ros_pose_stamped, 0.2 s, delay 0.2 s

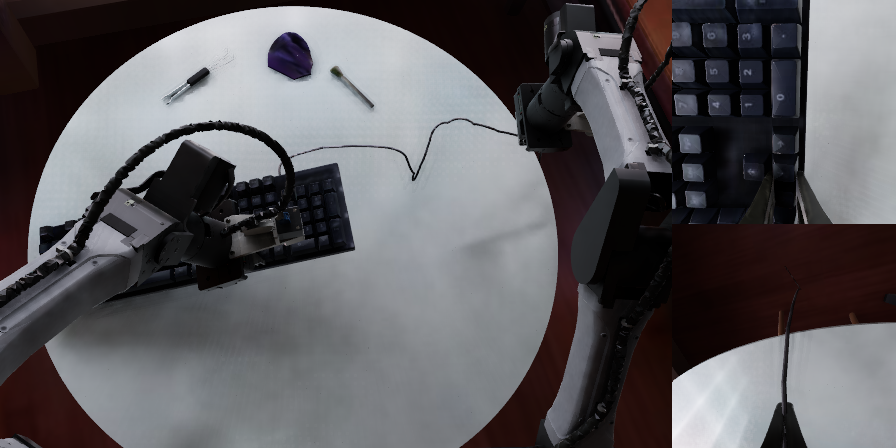R 490 -348 55, 11 -1 -99, -99 -3 -11, 2. L 285 62 99, 13 -48 -87, -98 -17 -6, 17. Camera 21 0 868, 37 -6 -93, -2 -100 5
right_pose: {position: {x: 0.4903, y: -0.3476, z: 0.0549}, orientation: {x: -0.716, y: 0.696, z: -0.046, w: 0.036}}
right_gripper: {position: 0.0023}
left_pose: {position: {x: 0.2847, y: 0.0625, z: 0.0995}, orientation: {x: 0.733, y: -0.629, z: 0.215, w: 0.146}}
left_gripper: {position: 0.0171}

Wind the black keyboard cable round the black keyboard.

right_pose: {position: {x: 0.4518, y: -0.3464, z: 0.1382}, orientation: {x: -0.759, y: 0.643, z: -0.075, w: 0.076}}
right_gripper: {position: 0.0000}
left_pose: {position: {x: 0.2916, y: 0.0552, z: 0.0954}, orientation: {x: 0.737, y: -0.626, z: 0.214, w: 0.137}}
left_gripper: {position: 0.0000}
